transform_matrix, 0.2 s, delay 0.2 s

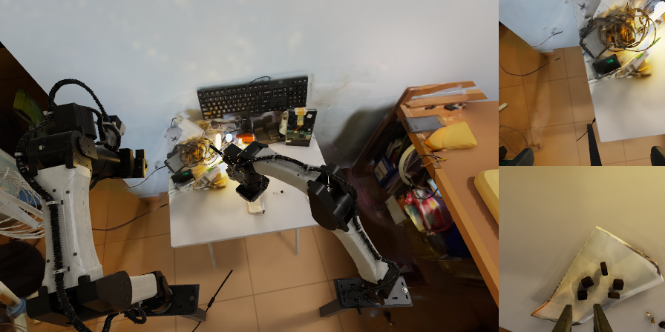R 312 28 33, -1 -1 -100, 73 -68 0, 18. L 275 355 301, 47 -1 -88, 1 -100 2, 94. Camera -106 37 848, 56 0 -83, -3 -100 -2
right matrix: 0.678 0.735 -0.009 0.312 0.735 -0.678 -0.010 0.028 -0.014 0.000 -1.000 0.033; gripper: 0.018
left matrix: 0.885 0.006 0.466 0.275 0.013 -1.000 -0.013 0.355 0.466 0.017 -0.885 0.301; gripper: 0.094

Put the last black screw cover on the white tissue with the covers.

right matrix: 0.634 0.774 -0.007 0.327 0.774 -0.634 -0.007 -0.022 -0.010 -0.001 -1.000 0.064; gripper: 0.026
